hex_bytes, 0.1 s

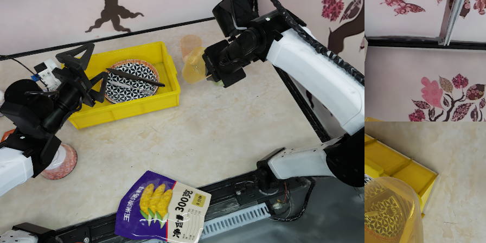R 75 498 429, -35 88 32, 49 46 -74, 4. L -205 429 406, 43 -3 90, -4 -100 -2, 91. Camera 711, 0 87 50, 100 0 0

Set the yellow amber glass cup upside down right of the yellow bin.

7A37F78138AE77F7C9FF28048007FE80080080000D
